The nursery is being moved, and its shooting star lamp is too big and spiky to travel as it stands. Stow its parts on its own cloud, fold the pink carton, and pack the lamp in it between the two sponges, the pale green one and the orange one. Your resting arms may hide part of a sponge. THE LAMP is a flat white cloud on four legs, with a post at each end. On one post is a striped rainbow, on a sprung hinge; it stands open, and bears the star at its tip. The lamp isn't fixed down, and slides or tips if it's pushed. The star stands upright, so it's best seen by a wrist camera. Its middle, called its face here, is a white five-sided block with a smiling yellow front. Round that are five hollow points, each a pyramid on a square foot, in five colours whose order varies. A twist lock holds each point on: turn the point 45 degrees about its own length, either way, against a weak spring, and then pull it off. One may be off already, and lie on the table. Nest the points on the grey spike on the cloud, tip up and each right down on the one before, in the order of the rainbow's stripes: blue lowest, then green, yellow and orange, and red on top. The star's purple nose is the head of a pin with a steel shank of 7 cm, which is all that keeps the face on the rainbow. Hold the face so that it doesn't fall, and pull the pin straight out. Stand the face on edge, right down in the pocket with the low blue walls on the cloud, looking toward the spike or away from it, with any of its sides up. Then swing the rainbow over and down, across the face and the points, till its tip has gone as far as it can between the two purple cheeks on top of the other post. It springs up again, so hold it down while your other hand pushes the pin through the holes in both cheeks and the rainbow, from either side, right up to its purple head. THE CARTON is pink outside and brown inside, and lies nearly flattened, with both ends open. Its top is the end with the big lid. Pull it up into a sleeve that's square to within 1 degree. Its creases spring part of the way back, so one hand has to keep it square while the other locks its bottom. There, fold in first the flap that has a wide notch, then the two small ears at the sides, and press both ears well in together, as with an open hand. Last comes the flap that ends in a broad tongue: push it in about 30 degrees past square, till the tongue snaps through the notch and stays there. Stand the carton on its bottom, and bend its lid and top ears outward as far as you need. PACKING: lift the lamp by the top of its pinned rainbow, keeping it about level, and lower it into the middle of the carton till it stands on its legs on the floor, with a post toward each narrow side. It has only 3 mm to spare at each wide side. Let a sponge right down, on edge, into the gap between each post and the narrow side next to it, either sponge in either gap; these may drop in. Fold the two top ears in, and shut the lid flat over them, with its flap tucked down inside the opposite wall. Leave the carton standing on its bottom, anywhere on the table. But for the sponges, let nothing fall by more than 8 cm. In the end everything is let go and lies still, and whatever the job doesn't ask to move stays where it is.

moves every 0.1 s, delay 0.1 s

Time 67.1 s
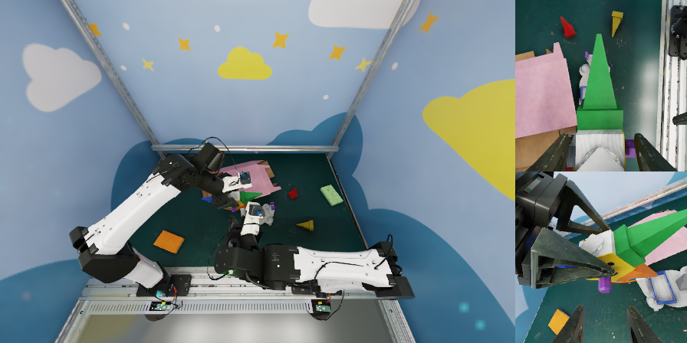C550 R486633310469536588589544513037 L484633326554583512513506401061

hold
L500503501
L500504501
L500503501
L500503501
L500503501
L501503501
L501503501
L501503502
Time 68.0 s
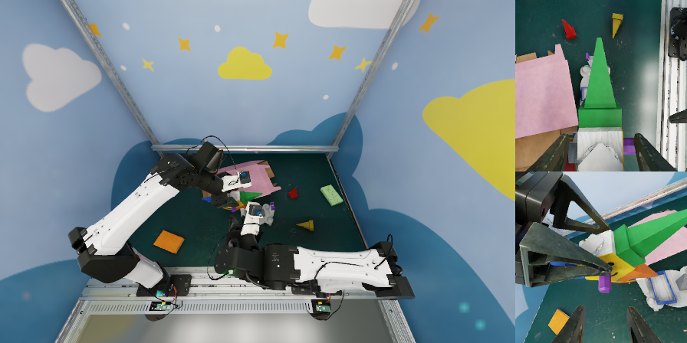C550 R486633310469536588589544513036 L484632326555583513513507401061

L501503502
L501503501
L501503501
L501503501
L501503502
L501503502
L501503501
L501503501
L501503501
L501503501
L501503501
L501503501
L500503502
L500503502
L500502502
L500502501
L499501501
L499501501500499500460
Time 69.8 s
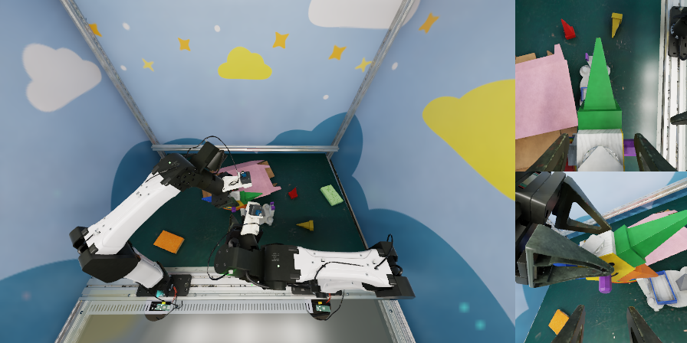C550 R486633310469536588589544513036 L484632326554583512512507401051

L499501501500499500460
L499501501500499500460
L499502501500499500463
L499502501500499500463
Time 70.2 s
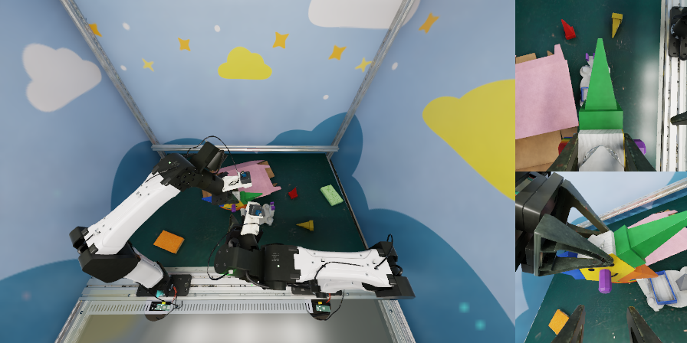C550 R486633310469536588589544513036 L484632326554583513512507401038

L499502501500499500463
L499502501
L499501501
L499502501
L499502501
L499502501
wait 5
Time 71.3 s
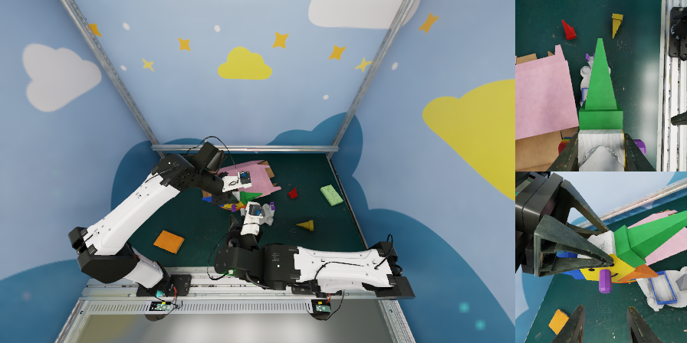C550 R486633310469536588589544513036 L484632326555583513513507401038

R497503507501500501500
R495506514501500502500
R492508519502500503500
R491513517502498502500
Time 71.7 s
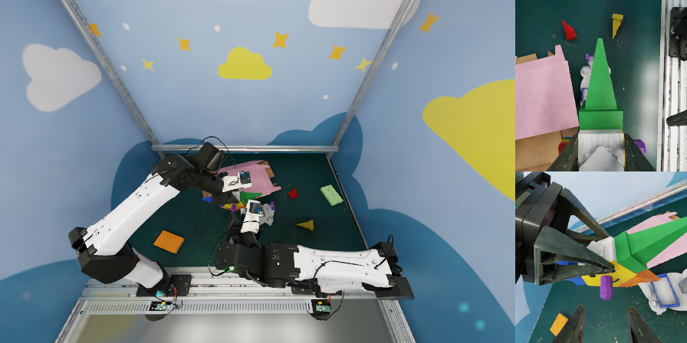C550 R486633314471534589588547511036 L484632326555583513513507401038

R488513513501496502500
R488510507500496501500
R489509506500496501500
R489511505500496501500
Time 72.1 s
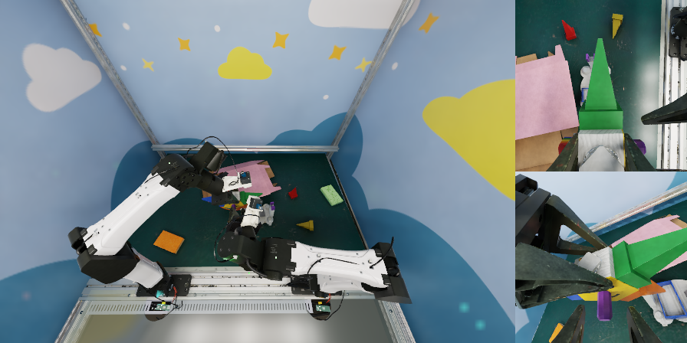C550 R484633317469531590586549512036 L484632326555583513513507401038

R490514507500496500500
R490516507500496499500
R489516507500496499500
R489515505500496499500
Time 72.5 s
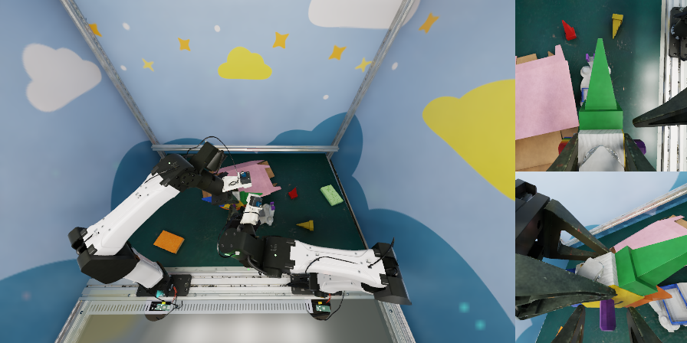C550 R484633319469530590585551513036 L484632326555583513513507401038

R490515503499496498500
R491514503499497499500
R493512502
R493512502
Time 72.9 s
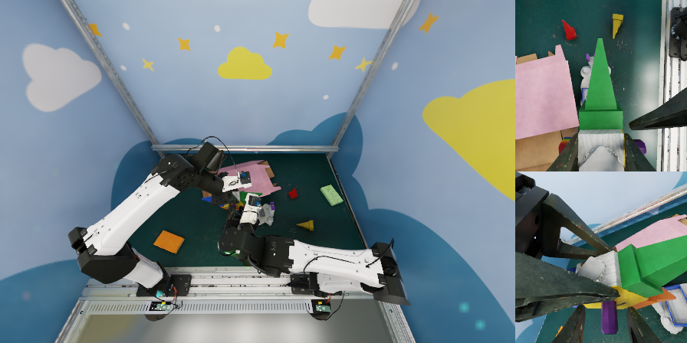C550 R483634319468530590585550514036 L484632326555583513513507401038

R494512502
R494512502
R494512502
R493512502
R494512502
R494510502
R495509500499498498500
